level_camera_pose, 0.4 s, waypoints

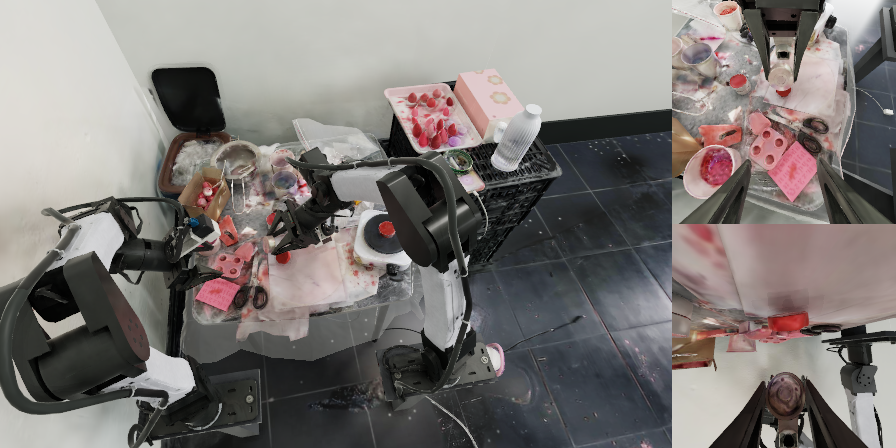R -134 696 401, -75 57 -32, 39 0 -92, 37. L -253 669 345, 64 72 28, 41 -1 -91, 63. Camera 775, 0 84 54, 100 0 0
R466674350425557468539500408037 L437667336564572528541499409063

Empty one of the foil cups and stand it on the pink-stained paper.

R466674350423555466539498408031 L437667336565571528540499408062
